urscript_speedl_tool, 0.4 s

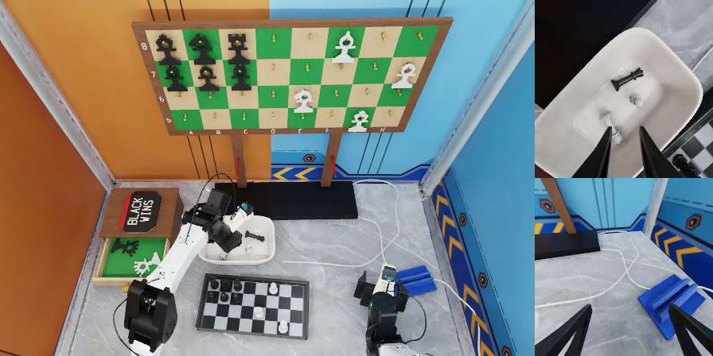R 324 1049 362, 30 39 87, 95 -6 -30, 94. L -112 1044 488, 30 93 22, 69 -6 -72, 36. Camera 1129, -1 82 57, 100 1 0

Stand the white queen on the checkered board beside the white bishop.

speedl(in_tool([0.000, 0.000, 0.000, 0.00, 0.00, 0.00]), a=5) # right
rq_move(0) # right
speedl(in_tool([-0.026, -0.031, -0.007, 0.28, -0.09, -0.61]), a=5) # left
rq_move(173) # left
